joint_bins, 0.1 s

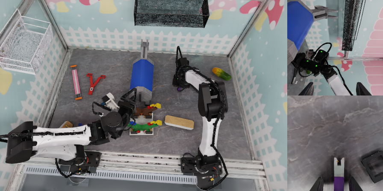R joints 13 124 89 -35 6 21, 475 -214 15, 35 -3 -94, -15 -99 -2, 35. L joints -70 65 33 32 -51 -89, 234 41 278, 94 -33 -1, 1 -1 100, 56. Camera -145 -12 944, 49 2 -87, 6 -100 1

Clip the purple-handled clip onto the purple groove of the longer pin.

128 128 128 128 128 128 0 128 128 128 128 128 128 151
